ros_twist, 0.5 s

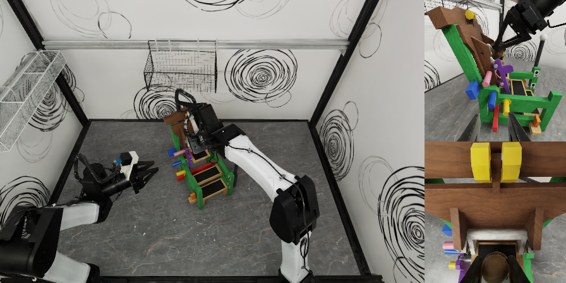R 434 -11 235, 61 33 -72, 47 -88 -1, 28. L 346 144 190, 55 -83 -5, -83 -55 1, 33. Camera -125 -53 897, 64 -1 -77, -1 -100 1

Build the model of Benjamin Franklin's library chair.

right_twist: {linear: {x: 0.000, y: -0.001, z: -0.005}, angular: {x: 0.00, y: 0.00, z: 0.00}}
right_gripper: {position: 0.000}
left_twist: {linear: {x: 0.000, y: 0.000, z: 0.000}, angular: {x: 0.00, y: 0.00, z: 0.00}}
left_gripper: {position: 0.034}
